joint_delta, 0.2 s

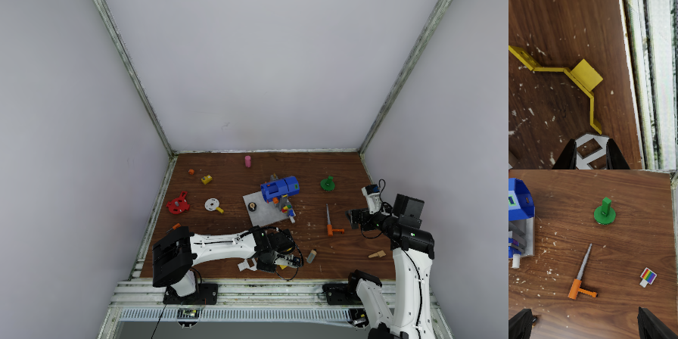R joints -21 45 54 -57 -21 -21, 227 -326 231, 70 11 -71, 15 -99 -1, 93. L joints -71 94 62 -47 0 32, 104 -1 69, 6 -19 -98, -97 23 -10, 28. Camera -130 49 910, 64 2 -77, 0 -100 -2

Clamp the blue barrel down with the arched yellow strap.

R500485495517482496501 L501497494500507506499
